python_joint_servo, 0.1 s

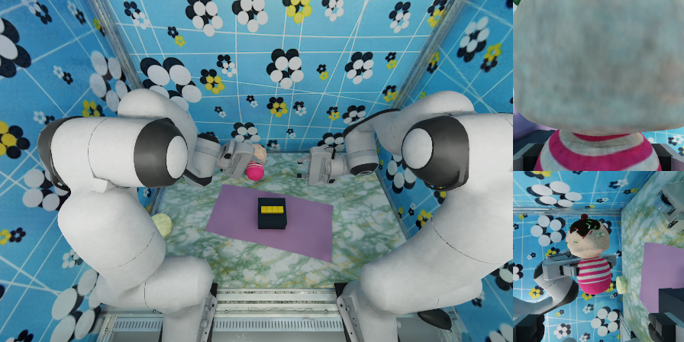R joints 6 10 -6 -142 86 94 -16, 428 -103 232, -3 99 -11, -2 -11 -99, 77. L joints 0 8 -8 -138 -80 111 103, 447 79 221, -5 -93 -37, -9 -37 93, 66. Camera -114 66 881, 63 1 -77, 0 -100 -1
right.servo_j([0.105, 0.181, -0.101, -2.471, 1.508, 1.645, -0.272])
right.gripper.move(0.077)
left.servo_j([-0.004, 0.139, -0.136, -2.411, -1.404, 1.942, 1.791])
left.gripper.move(0.066)

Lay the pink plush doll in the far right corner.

right.servo_j([0.101, 0.173, -0.101, -2.472, 1.539, 1.632, -0.282])
right.gripper.move(0.078)
left.servo_j([-0.017, 0.207, -0.167, -2.380, -1.532, 1.890, 1.815])
left.gripper.move(0.061)
